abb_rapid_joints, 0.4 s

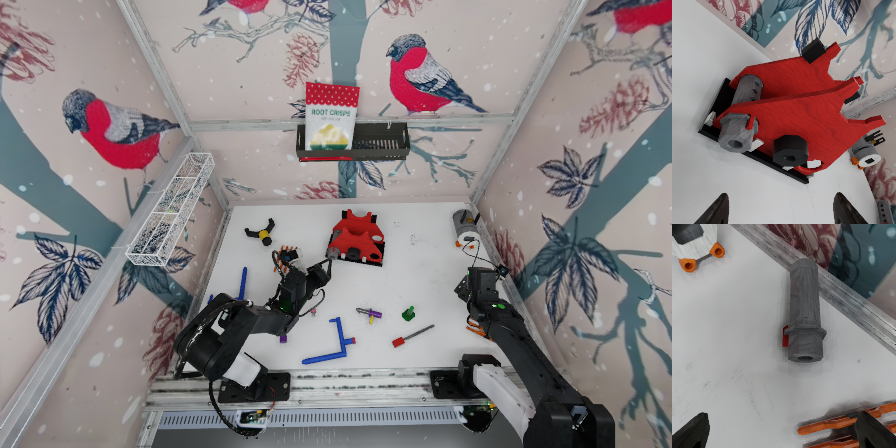R joints -3 49 25 -27 28 32, 235 -394 107, 53 -49 -70, -70 -72 -3, 86. L joints -33 87 19 54 -4 -51, 340 111 132, 86 -44 -26, -12 -67 73, 60. Camera -124 54 897, 64 1 -77, -1 -100 -2
T_ROB_R: MoveAbsJ [-2.7,49.4,25.3,-26.6,27.5,32.4], vmax, fine, tool0;
T_ROB_R: g_MoveTo 86.1;
T_ROB_L: MoveAbsJ [-32.7,86.9,19.4,53.6,-3.9,-50.5], vmax, fine, tool0;
T_ROB_L: g_MoveTo 59.8;

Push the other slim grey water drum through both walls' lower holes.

T_ROB_R: MoveAbsJ [-16.4,58.9,28.8,-23.9,17.8,23.7], vmax, fine, tool0;
T_ROB_R: g_MoveTo 87.2;
T_ROB_L: MoveAbsJ [-32.8,85.2,17.5,56.8,-2.9,-54.1], vmax, fine, tool0;
T_ROB_L: g_MoveTo 60.2;
